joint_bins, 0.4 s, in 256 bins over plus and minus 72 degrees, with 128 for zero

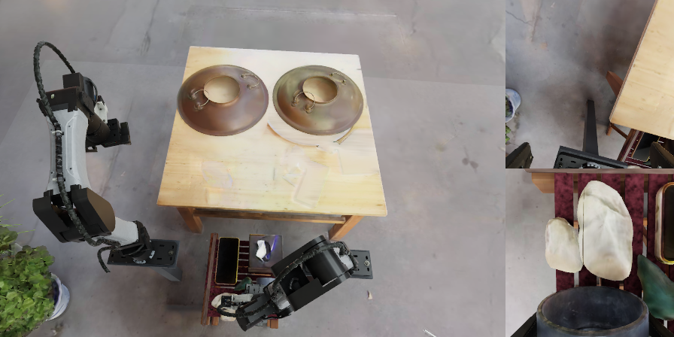R joints 122 117 31 17 12 30, -127 -29 367, 0 40 -92, 100 0 0, 75. L joints 18 80 86 -84 0 0, 250 379 705, 19 6 -98, 30 -95 0, 92. Camera -193 -42 1437, 47 2 -88, 5 -100 1

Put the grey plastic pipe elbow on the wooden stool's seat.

128 128 128 128 128 128 247 128 128 128 128 128 128 254
